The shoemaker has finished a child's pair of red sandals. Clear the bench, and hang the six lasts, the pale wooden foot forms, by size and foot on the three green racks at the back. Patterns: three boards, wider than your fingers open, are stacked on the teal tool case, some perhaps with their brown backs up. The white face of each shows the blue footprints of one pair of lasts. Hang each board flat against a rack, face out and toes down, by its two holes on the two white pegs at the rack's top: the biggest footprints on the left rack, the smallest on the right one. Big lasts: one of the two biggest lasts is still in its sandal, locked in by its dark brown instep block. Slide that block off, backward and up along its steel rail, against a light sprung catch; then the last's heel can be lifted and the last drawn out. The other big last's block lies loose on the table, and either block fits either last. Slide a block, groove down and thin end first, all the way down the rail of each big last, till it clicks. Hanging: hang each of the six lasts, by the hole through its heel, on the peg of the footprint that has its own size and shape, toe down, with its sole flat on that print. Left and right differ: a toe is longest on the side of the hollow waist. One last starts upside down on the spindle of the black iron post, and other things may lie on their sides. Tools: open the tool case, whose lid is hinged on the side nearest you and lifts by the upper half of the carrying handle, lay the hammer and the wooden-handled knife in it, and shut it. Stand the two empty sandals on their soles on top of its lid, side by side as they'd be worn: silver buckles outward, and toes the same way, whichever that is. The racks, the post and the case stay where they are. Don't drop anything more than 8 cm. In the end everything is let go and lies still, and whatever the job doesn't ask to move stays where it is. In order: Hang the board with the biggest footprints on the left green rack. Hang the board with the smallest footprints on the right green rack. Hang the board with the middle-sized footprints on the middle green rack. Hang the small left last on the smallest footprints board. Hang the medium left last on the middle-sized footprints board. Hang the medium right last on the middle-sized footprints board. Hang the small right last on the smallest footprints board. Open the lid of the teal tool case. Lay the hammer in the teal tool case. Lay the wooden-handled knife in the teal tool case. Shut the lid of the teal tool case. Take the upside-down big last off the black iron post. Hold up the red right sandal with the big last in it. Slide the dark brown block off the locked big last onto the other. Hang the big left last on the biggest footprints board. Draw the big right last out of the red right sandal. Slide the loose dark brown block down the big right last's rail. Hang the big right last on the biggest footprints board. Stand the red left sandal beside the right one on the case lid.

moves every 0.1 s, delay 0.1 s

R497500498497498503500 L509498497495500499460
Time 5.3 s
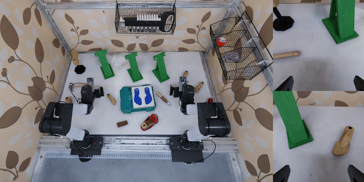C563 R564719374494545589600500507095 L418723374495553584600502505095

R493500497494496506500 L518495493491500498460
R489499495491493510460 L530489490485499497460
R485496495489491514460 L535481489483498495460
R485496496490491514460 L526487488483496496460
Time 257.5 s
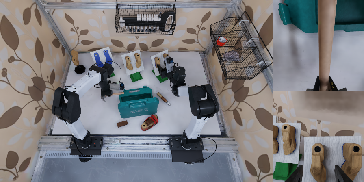C563 R534695403453512587588500548052 L449717352505600495514494401013

L541495492506497498490
L533495494505498498490
L532498496505497499490
L533501497505497500490
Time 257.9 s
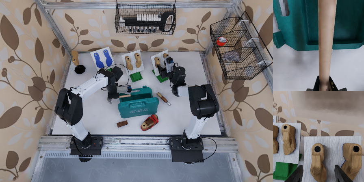C563 R534695403453512587588500548052 L460717348505600497513496401013

L540504496505497500490
L534503498504498499490
L535503501505497499490
L536503503505497499490
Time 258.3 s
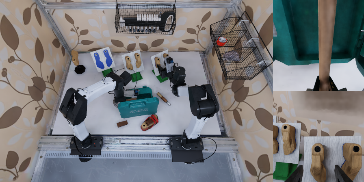C563 R534695403453512587588500548052 L469720343502600496513496401013

L539504502506497499490
L536504501505498498490
L529503502505498498490
L525502506505498498490
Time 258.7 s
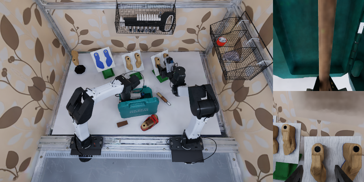C563 R534695403453512587588500548052 L479723340499600498513498401013

L523502507505498498490
L522502506504499498490
L517503506504499497490
L513503508504499497490
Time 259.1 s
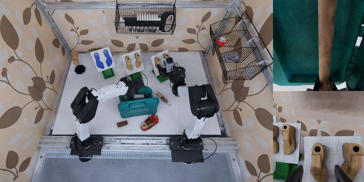C563 R534695403453512587588500548052 L483725340498600498514499401013

L510504508504499497490
L508506507503500497490
L507508506503500498490
L506508504503500498490
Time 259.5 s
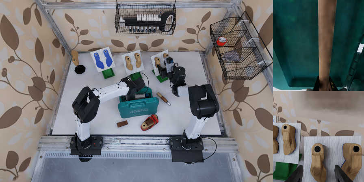C563 R534695403453512587588500548052 L484727341500600500515500401013

L505506504
L505504503
L505502503
L504502503
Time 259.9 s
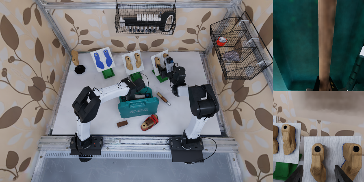C563 R534695403453512587588500548052 L484728341500600500516500401013

L504501503
L504501503
L503501502
L502501501
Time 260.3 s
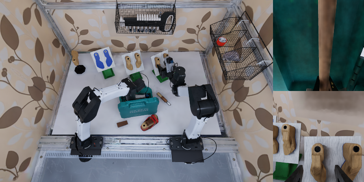C563 R534695403453512587588500548052 L485728341501600501515501401013

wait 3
L500497500
L500494501499500501490
L500500501498500502490
L501505502497500503490
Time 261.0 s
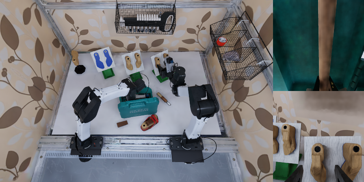C563 R534695403453512587588500548052 L485728341501600501515501401013

L500510502498500502490
L500511502
L500508502
L500509502
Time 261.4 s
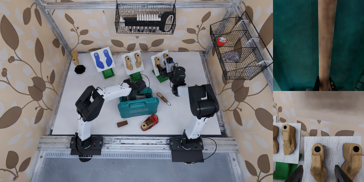C563 R534695403453512587588500548052 L485732341499600500515500401013

L499510501
L500511501
L500510501
L501509501
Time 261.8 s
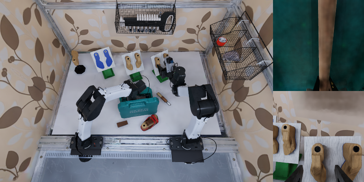C563 R534695403453512587588500548052 L485735341499600500515500401013

L500506501
L500503501
hold
hold
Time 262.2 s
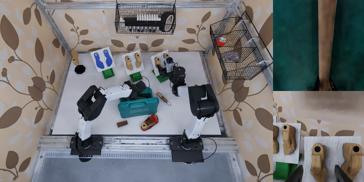C563 R534695403453512587588500548052 L485736341499600500515500401013

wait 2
R501503494496499497500 L499501500500500500515
R503506489492499495500 L500501500500501500515
R505509480486498491500 L501486501501501499513
R507510471482497488500 L503470503502500498500
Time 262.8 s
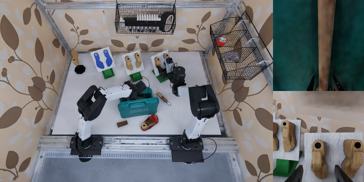C563 R534697401453519586588500548052 L485736341499600500515500401026

R508516465478496485500 L503464502
R508526462474495484500 L504460503503500497500
R509534462472495483500 L502474502502500498500
R509534462472496483500 L500490500500500500500
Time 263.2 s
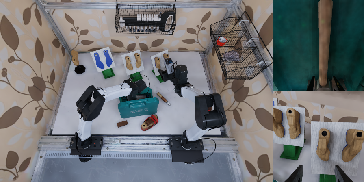C563 R536699391454542578586498551052 L485731342499600500515500401027

R509529462473496483500 L500496500
R510526462474497483500 L501495500
R510524462475497482500 L501495501
R509524461475496482500 L501496500
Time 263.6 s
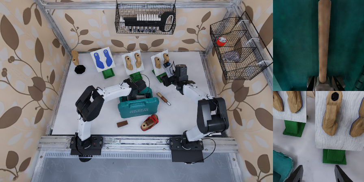C563 R539707383460566563584499554052 L485731341498600499515500401027

R507524459475496482500 L501495501
R508523460475496482500 L501495501
R508525460475496481500 L501495501
R508527460474496481500 L501496501
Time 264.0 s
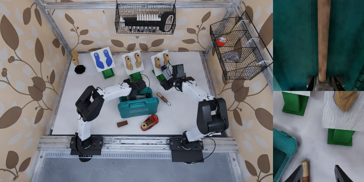C563 R539712373470583546582498558052 L485731341498600499515499401027

R508530459473497480500 L501497501
R508529458473497480500 L501498501
R508526460474497481500 L501498501
R508523464476498482500 L501498501
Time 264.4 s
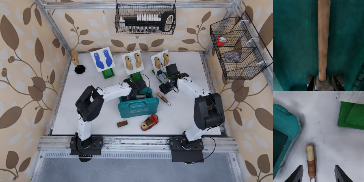C563 R539720364483596524579499561052 L485731341498600499515499401027

R508517470480499485500
R508514475482499487500
R507511478484500488500
R506508482487500491500
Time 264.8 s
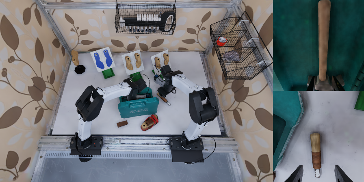C563 R539725359494599509577499563052 L485731341498600499515499401027

R506509484490500493500
R506509486493501495500
R505510489494501496500
R504512490495501497500
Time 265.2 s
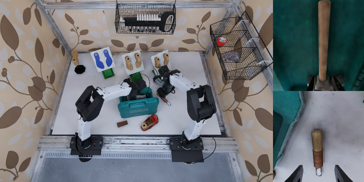C563 R539726358497600505577499563052 L485731341498600499515499401027

R504514490495500497500
R504513489495500497500
R504511489495500497500
R504509489495500497500
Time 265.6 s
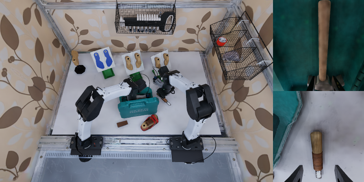C563 R539728358497600505577499563052 L485731341498600499515499401027

R504507489495500497500
R504507488494500497500
R504507488494500497500
R504507488495500497500
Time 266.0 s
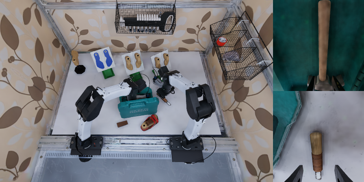C563 R540729358498600504577499564052 L485731341498600499515499401027

R504504490496500498500
R503502493497501499500
R501499498
hold
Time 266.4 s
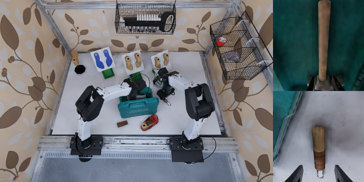C563 R540730355500600500577500563052 L485731341498600499515499401027

hold
R500499502
R500499502
R500499503
R500499503
R499499503
R499499502
R499499502
R500499503
R500499502
R499499502
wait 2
R500499501501499500500
R500500501501498500500
R500506501501497500500
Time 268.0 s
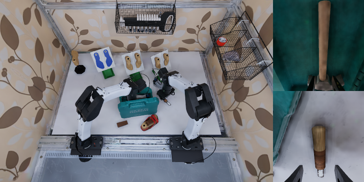C563 R540730355500600500578501563052 L485730341498600499515500401027

R500510501500497500500
R500514500500496500500
R501514497498497499500
R502514495498497499500
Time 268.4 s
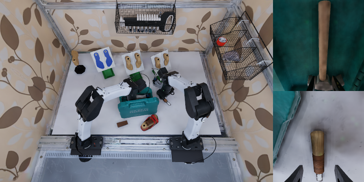C563 R540732357499600502577500564052 L485730341498600499515500401027

R502513495498497499500
R502514495498497499500
R502515494498497499500
R503516494498497499500
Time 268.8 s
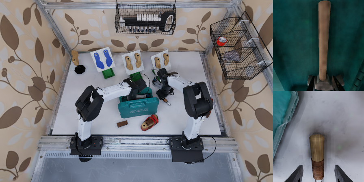C563 R539734357499600502576500565052 L485730341498600499515500401027

R503512493
R502509494498499499500
R502507494
R502506493
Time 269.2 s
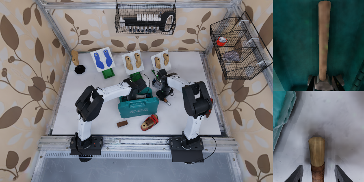C563 R539736358499600502576500565052 L485730341498600499515500401027

R503506493
R503506493
R503505494
R502504496
R501502498
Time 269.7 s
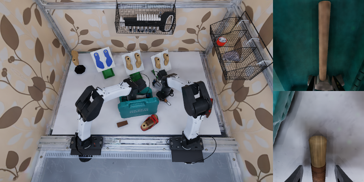C563 R540737356500600500576500565052 L485730341498600499515500401027

hold
hold
hold
hold
R500500500500500500460
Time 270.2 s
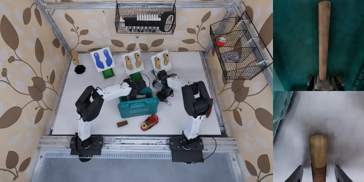C563 R540738356500600500576500566052 L485730341498600499515500401027

R500500500500500500460
R500500500500500500466
R500500500500500500480
R500500500500500500480
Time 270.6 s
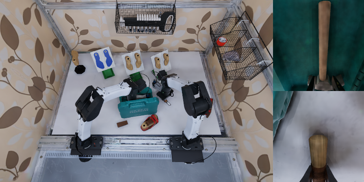C563 R540738356500600500576500566020 L485730341498600499515500401027

R500500500500500500480
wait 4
R499492502502500501490 L496491501498499496500
R498485504503500501490 L493483501496498493500
R498473504503500501490 L487466503492496488500
R499461503503501501490 L482454502487495485500
R502452505502499503490 L481448499484494483500
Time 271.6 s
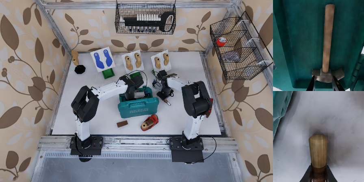C563 R540736355500600499575501566020 L482722344508600497520495402027

R504449506501497505490 L485443498483495481500
R505456502495492505490 L489445494483496480500
R505463497489489505490 L490449491484497480500
R502470494488488504490 L493460488485498483500
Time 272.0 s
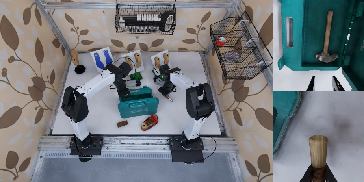C563 R542723359498600499572502569020 L476705349527595488527480406027

R493475491485485505490 L493460488487498483500
R486477488483483505490 L494457490488497481500
R483478489485484506490 L495460492490497482500
R474481491487482506490 L492457492492496481500
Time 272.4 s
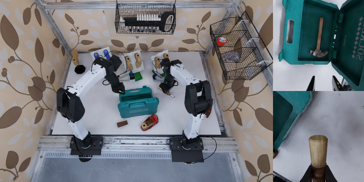C563 R541717361497599488562512578020 L472694349542589482529468410027

R464484488488480505490 L491456491494496480500
R465489489490483505490 L493464491495497483500
R462494488494484504490 L494473491498498487500
R463498488497486503490 L495482489501500490500
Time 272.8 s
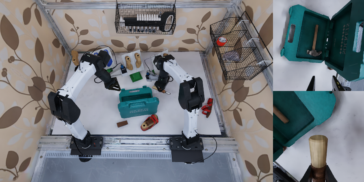C563 R531716360498598480546519587020 L468684348555582483529462412027

R457500491500485503490 L493488489502500492500
R465500493500489503490 L494494491501500494500
R465501495503490503490 L493505492503500498500
R464503496506490503490 L491516491505500501500
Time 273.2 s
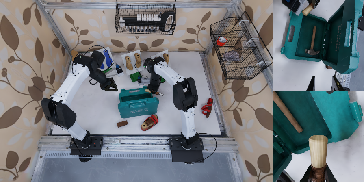C563 R519717357500598480533519593020 L465681345558581487529464411027

R457506497509488503490 L487523489508499504500
R465505497508491502490 L490516496508499503500
R467507496509491501490 L489521499510499505500
R469509495510492501490 L487529499511499507500
